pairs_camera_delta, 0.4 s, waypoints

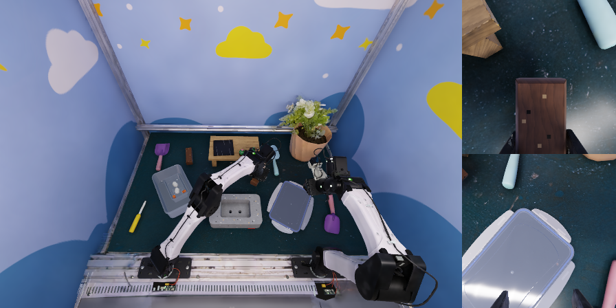R 347 138 822, -10 17 98, 98 -13 12, 48. L 139 110 972, 18 35 92, 87 38 -32, 35. Camera 880, 2 -63 -78

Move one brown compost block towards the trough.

R: position x=+0 y=+0 z=+0 grip=-1 | L: position x=+12 y=+5 z=+20 rotation rx=+1.9 ry=+0.6 rz=-0.2 grip=-5
